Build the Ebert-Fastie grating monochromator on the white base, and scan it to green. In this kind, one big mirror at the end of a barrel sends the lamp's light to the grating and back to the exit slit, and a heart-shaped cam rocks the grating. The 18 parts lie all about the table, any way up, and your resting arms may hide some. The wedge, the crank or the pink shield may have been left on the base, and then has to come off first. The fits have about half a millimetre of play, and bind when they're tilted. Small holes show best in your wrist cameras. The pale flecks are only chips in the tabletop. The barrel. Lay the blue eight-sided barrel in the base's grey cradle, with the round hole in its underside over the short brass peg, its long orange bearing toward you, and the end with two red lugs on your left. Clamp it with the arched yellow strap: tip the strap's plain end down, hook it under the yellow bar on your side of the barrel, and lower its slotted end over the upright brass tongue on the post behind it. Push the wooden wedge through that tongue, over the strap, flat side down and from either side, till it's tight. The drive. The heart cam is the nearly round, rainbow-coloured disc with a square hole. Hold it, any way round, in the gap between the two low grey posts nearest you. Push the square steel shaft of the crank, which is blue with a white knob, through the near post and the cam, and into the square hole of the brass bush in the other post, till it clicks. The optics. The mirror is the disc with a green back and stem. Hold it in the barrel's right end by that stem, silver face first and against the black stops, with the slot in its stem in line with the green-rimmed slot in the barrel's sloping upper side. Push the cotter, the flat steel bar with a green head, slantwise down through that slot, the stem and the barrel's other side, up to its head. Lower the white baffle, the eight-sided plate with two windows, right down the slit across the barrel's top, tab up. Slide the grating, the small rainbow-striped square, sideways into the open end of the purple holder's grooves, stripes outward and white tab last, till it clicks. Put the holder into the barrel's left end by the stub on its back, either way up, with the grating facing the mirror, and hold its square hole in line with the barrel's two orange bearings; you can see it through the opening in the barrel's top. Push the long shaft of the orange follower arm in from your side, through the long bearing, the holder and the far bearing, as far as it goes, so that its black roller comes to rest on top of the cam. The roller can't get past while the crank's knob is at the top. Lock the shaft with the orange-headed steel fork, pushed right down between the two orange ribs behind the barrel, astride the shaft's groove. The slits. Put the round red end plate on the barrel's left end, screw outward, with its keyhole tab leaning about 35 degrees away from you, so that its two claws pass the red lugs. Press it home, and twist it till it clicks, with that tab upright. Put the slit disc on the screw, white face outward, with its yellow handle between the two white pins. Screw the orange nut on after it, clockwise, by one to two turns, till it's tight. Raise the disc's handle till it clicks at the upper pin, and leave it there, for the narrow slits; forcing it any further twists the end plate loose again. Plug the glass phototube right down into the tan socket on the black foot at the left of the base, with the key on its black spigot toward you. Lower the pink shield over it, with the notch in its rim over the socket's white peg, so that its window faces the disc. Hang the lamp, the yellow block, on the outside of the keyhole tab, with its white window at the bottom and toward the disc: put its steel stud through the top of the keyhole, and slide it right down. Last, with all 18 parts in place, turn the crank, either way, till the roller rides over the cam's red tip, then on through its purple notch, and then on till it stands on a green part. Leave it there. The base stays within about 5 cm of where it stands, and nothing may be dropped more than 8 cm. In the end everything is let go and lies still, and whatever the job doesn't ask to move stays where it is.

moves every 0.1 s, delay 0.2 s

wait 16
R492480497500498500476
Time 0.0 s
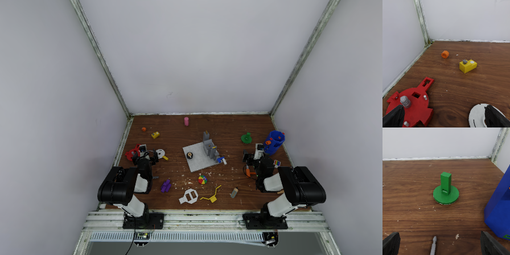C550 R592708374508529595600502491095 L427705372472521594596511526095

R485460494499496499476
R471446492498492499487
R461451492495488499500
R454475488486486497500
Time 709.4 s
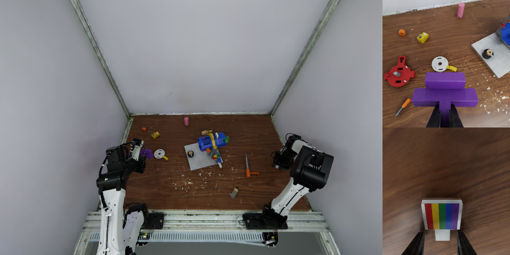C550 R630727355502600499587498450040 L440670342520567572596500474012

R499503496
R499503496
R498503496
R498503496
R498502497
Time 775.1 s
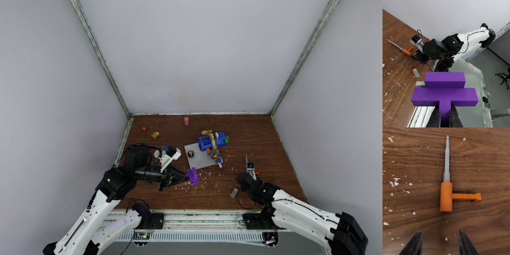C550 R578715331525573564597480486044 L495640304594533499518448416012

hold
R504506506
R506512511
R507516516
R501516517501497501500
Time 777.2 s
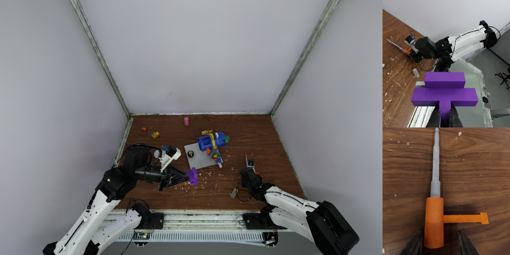C550 R584726339529572563596477482044 L495640304594533499518448416012

R494501502500497503500
R494501502500497503500
R494500503500497503500
R494500503500497503500
R494500502500497503500
R493500502500497503500
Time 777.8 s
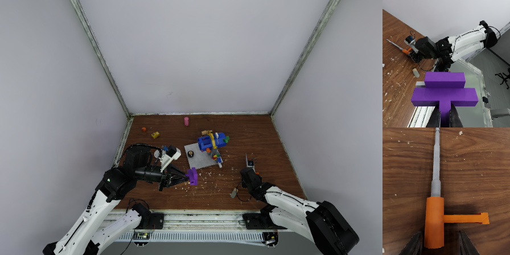C550 R584726339529573562596477483044 L495640304594533499518448416012

R493500502500497503500
R494501502500497502500
R494501502500497502500
R494501502500498502500
R494501502500498502500
R494501502500498502500
R495500502500498502500
R495500502500498502500
R495500502500498502500
R495500502500498502500
R495500502500498502500
R495500502500498502500
R495500502
R496500502
R498500501
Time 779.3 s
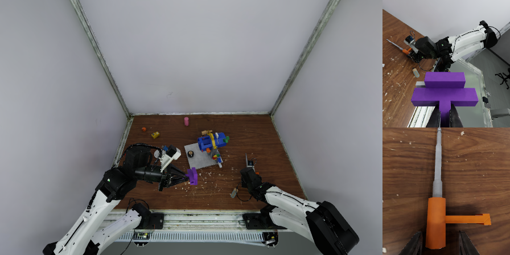C550 R584726340528573563596478484044 L495640304594533499518448416012

hold
R499500501500500501464
R499500501500500501465
R499500501500500500483
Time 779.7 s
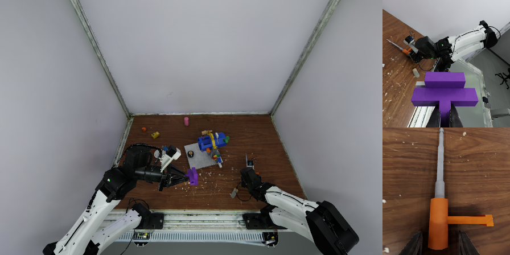C550 R583726340527573563596478484035 L495640304594533499518448416012

R499500501500499500490
R499499501500499500490
R499500500500500500490
R499500500
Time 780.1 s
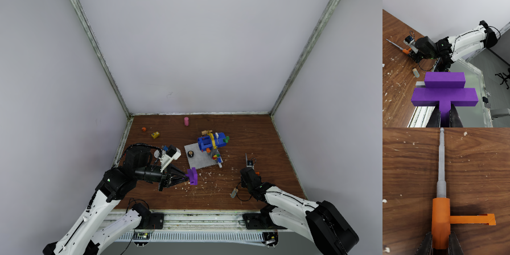C550 R583726340526573563596478485020 L495640304594533499518448416012

R499500500
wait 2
R500493501 L500501515503501501490
R500487501 L500502530505501502490
R500482501 L501503540507502502490
R499478502 L503508539507505501490
R499476502 L503511533508506500490
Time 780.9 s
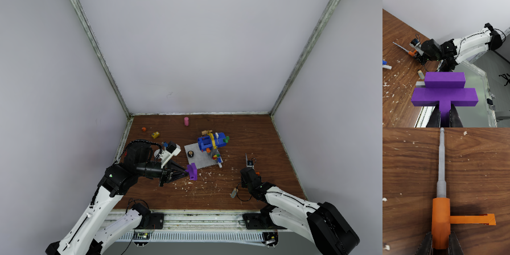C550 R583725339526574562596478485020 L495640311594534503521451415012

R500477501 L503511532509507499490
R494471507503500502490 L503510531511506498490
R487465513506500504490 L503511533511506497490
R480459518509500506490 L503511534512505496490
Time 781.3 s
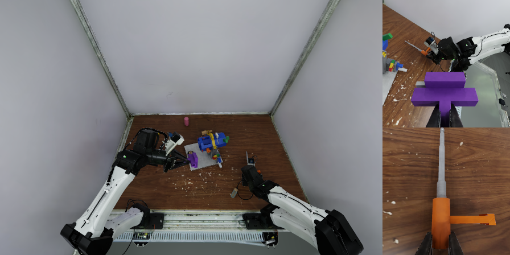C550 R583719340526573563597479485020 L496647325592538503521455414012

R482466515508500505490 L503507524509505496490
R482467514509501506490 L502511524509505496490
R481467514509502506490 L501515525508505497490
R477460516511501507490 L500521531508504497490
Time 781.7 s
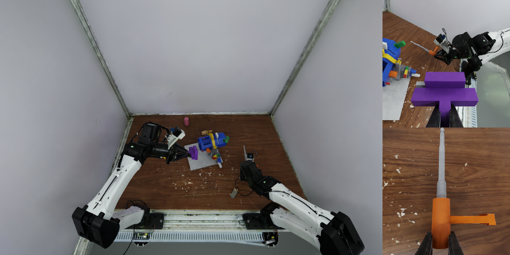C550 R577710344520571568598485486020 L496651336593537504519462409012

R482464515510502506490 L501519523505504498490
R482463513510503506490 L500520522506504497490
R480463512510503507490 L499521522507504497490
R474458512511502508490 L497527527507504497490
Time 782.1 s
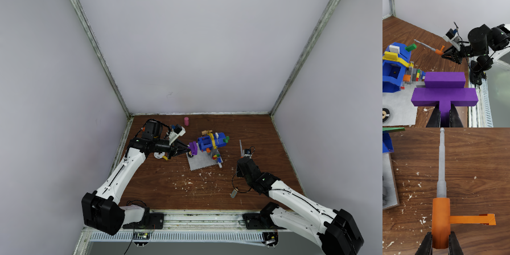C550 R570701348514567573599492488020 L496657345593537506518468407012

R481464511510502507490 L498523520505503497490
R483466509509502507490 L498525520505504497490
R482468506509502507490 L497526520507504497490
R477463506509501509490 L496532525507504497490
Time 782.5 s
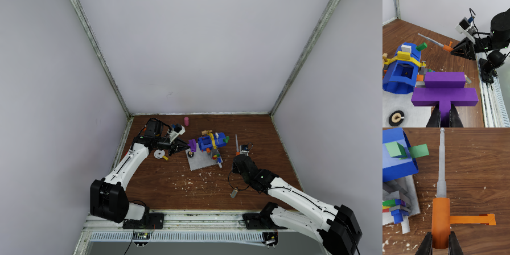C550 R562693350508563577599500489020 L495664354593536507517474405012

R472458504510500511490 L495537525507503497490
R471457503510501512490 L495538523507504497490
R469457500509500512490 L495537521508504496490
R479467501507502509490 L497525513507504496490
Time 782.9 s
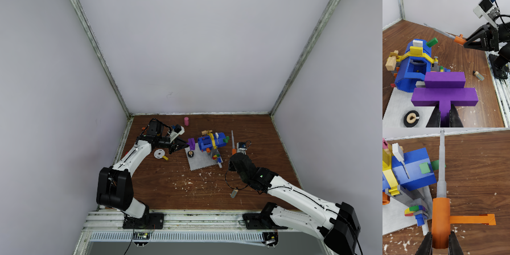C550 R554685351501559581599508493020 L493675362593535509516481403012

R481468498507502509490 L496527511507504496490
R479468495506501509490 L496529511507504496490
R472464492506499511490 L495538515507504496490
R480469496506501509490 L496531508504503497490
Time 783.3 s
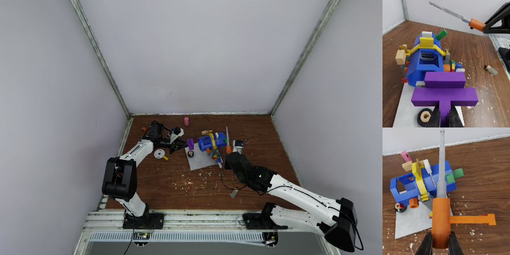C550 R545677350493555583598517497020 L492684369594534510515489402012

R481470494505501510490 L502531507505503496490
R480471490504500510490 L506530507507503495490
R475468487504498511490 L508536509507504495490
R473466483504497512490 L516528507503503496490
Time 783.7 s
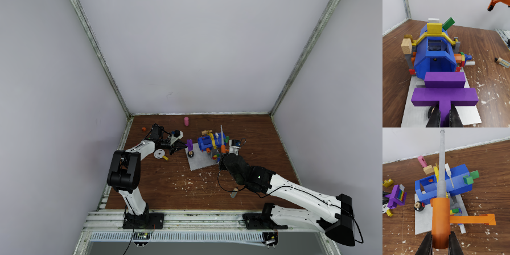C550 R537671346485552584597525501020 L491694374594532512514495401012

R473469480503497511490 L523513505501503496490
R477472481502498510490 L527501502501503497490
R478474478501497510490 L519500501
R479476475501497510490 L508504501497500499490
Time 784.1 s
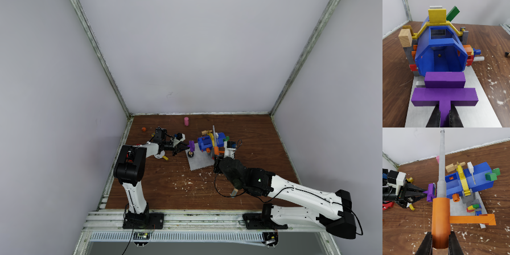C550 R527664340473549583593534510020 L495701377595529511512501401012

R480477475501497509490 L502505502496499499490
R481480472500496508490 L501506501496499500490
R483482469499496507490 L500507500496499500490
R485484470499496507490 L500507499496500500490
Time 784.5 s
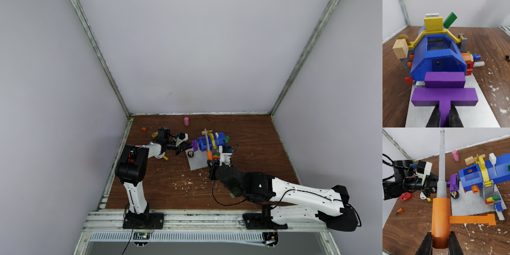C550 R518659330463548579589541517020 L498700377595528511511503401012

R488487467498495505490 L500507499496500500490
R490491466498495504490 L500508499495500500490
R492492468498495503490 L500508499495500500490
R496497467499494501490 L500508499495500500490
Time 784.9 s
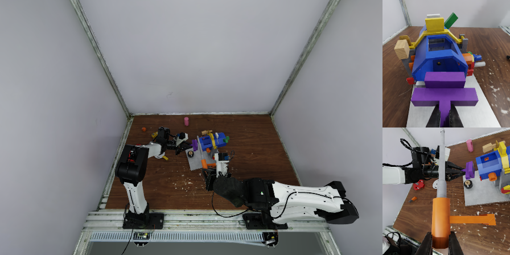C550 R512657318453549573586546525020 L498700377595528511511503401012

R499500466499494500490 L501507498495500500490
R500501468499494499490 L501507499496500500490
R505507469500494497490 L500506499496500500490
R509513471501494494490 L500504499497500500490
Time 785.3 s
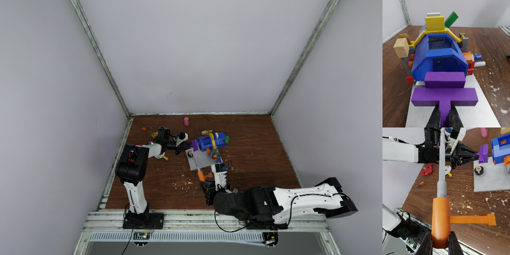C550 R509659305445552565583546533020 L498701377595528511511502401012

R510514475501495494490 L500504499
R516523480503495490490 L500504499
R520529485504496488490 L500504499
R518525490505497489490 L500504499
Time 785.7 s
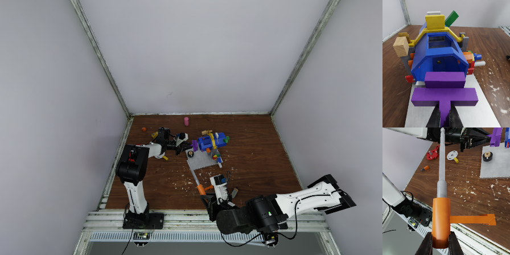C550 R510664293441557558581542541020 L498701377595528511511502401012

R521526496505498488490 L500504499
R523528501506498487490 L500504499
R519522502505499490490 L501504499
R521524507506500489490 L501503499
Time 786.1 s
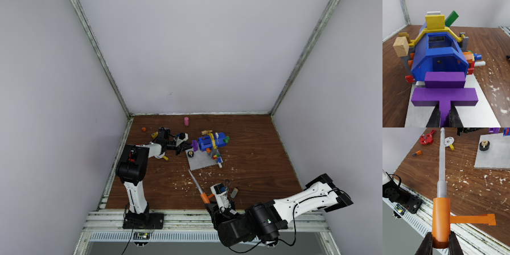C550 R515673289446563556583530547020 L498701377595528511511502401012

R521524511506500489490 L500502499
R520521511505500490490
R520522518505502489490
R520522523505504489490
